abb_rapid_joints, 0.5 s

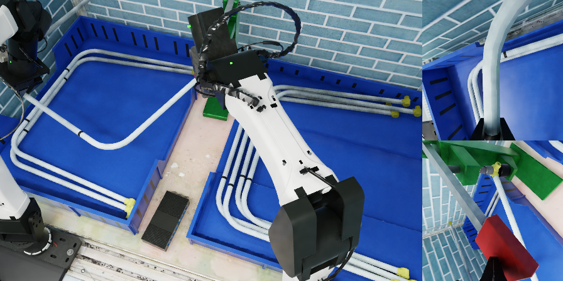R joints 39 106 107 -42 8 92, 418 5 284, 66 36 -66, -53 -40 -75, 0. L joints 15 108 100 -88 -26 -56, 299 462 179, -22 40 -89, 90 -28 -35, 13. Camera -63 -160 800, 50 17 -85, 29 -96 -1
T_ROB_R: MoveAbsJ [39.5,105.5,106.8,-42.3,8.4,91.5], vmax, fine, tool0;
T_ROB_R: g_MoveTo 0.0;
T_ROB_L: MoveAbsJ [15.4,108.5,100.2,-88.2,-26.4,-55.9], vmax, fine, tool0;
T_ROB_L: g_MoveTo 13.3;

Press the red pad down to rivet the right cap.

T_ROB_R: MoveAbsJ [39.2,106.5,106.0,-44.9,7.6,91.8], vmax, fine, tool0;
T_ROB_L: MoveAbsJ [15.4,108.5,100.0,-88.2,-26.5,-56.0], vmax, fine, tool0;
T_ROB_L: g_MoveTo 0.0;
